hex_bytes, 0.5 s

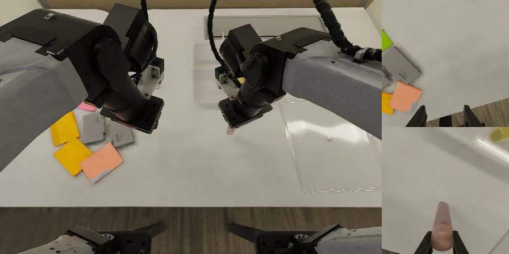R 111 437 219, -5 99 11, 90 0 43, 25. L -103 379 186, 5 99 15, 94 0 -35, 43. Camera 541, -1 91 41, 100 1 0

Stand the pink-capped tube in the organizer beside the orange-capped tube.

7A081471280A76E7FCFFF800800800800800800877
